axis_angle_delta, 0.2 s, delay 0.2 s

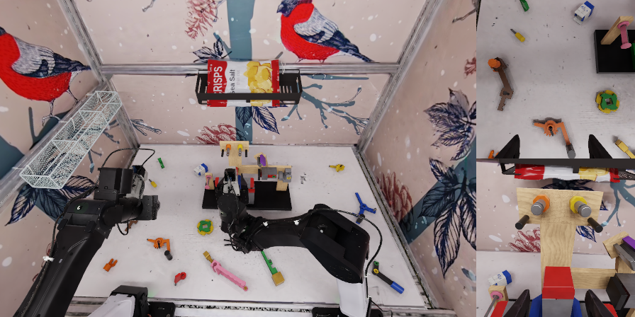R 371 37 206, 100 0 -2, 0 -100 3, 48. L 248 294 213, 59 -1 -80, 0 -100 1, 60. Camera -120 -6 802, 70 4 -72, 3 -100 -2

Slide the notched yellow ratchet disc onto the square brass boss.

right position: 0.1 0.0 1.2; rotation: 0.85 -0.52 0.00 2.1; gripper: 4.9
left position: 0.0 0.0 0.0; rotation: 0.03 0.95 -0.32 0.1; gripper: 6.0
